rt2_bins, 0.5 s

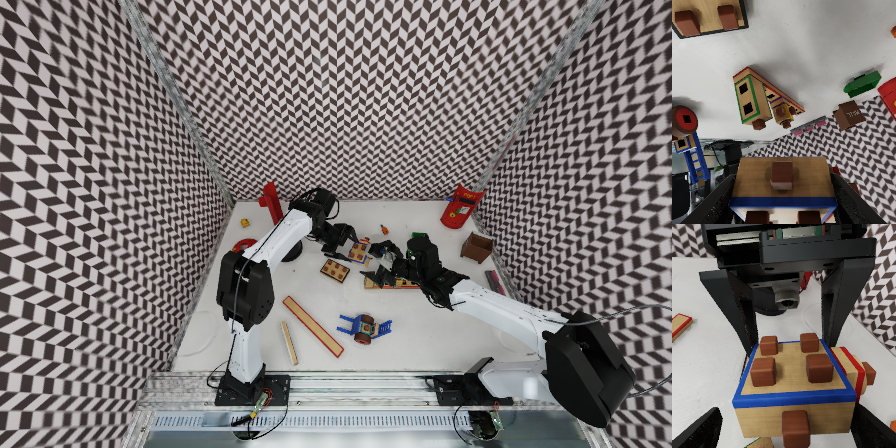R 323 -32 164, 50 74 -44, 87 -42 27, 89. L 357 21 163, -10 -70 -71, 86 -43 30, 64. Camera -44 66 797, 63 1 -78, 0 -100 -1

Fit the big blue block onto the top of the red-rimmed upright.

0 128 128 128 128 128 128 5 129 128 128 128 128 128 190
